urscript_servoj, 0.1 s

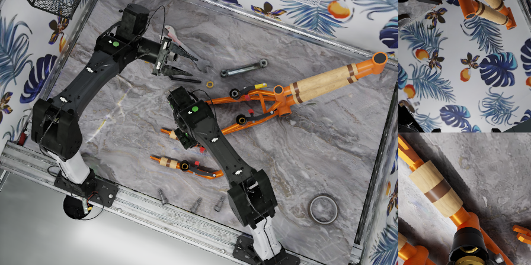R joints 52 123 107 -73 0 -2, 258 32 84, 0 2 -100, 81 -59 -1, 24. L joints -7 103 87 -28 76 -106, 396 94 281, 6 -98 -18, 87 -4 50, 39. Camera 15 -73 1181, 23 8 -97, 35 -94 0
servoj([0.9160, 2.1507, 1.8761, -1.2728, -0.0006, -0.0292]) # right
rq_move(190) # right
servoj([-0.1168, 1.8057, 1.5263, -0.4854, 1.3179, -1.8493]) # left
rq_move(149) # left

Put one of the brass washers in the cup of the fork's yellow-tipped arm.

servoj([0.9262, 2.1726, 1.9083, -1.2899, 0.0150, -0.0266]) # right
rq_move(202) # right
servoj([-0.1228, 1.7999, 1.5233, -0.4910, 1.3274, -1.8469]) # left
rq_move(148) # left
